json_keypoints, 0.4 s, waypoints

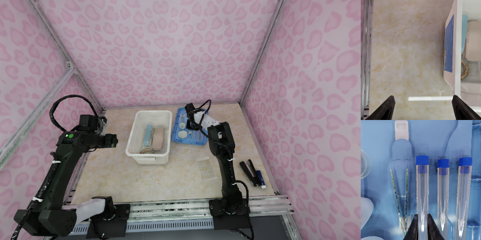R 485 -173 37, 31 -6 -95, -19 -98 0, 13. L 278 294 243, 48 0 -88, 0 -100 0, 79. Camera -136 -77 896, 63 0 -77, -4 -100 -3
{"right": {"points": [447.1, -165.2, 150.7, 488.0, -156.5, 37.0, 481.5, -189.1, 37.0]}, "left": {"points": [220.3, 293.7, 348.6, 278.2, 244.4, 243.3, 278.2, 343.3, 243.5]}}

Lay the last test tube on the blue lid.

{"right": {"points": [444.0, -166.0, 142.8, 483.1, -164.4, 29.0, 479.2, -184.0, 29.1]}, "left": {"points": [220.2, 293.6, 348.5, 278.1, 244.8, 243.4, 278.3, 342.7, 243.6]}}
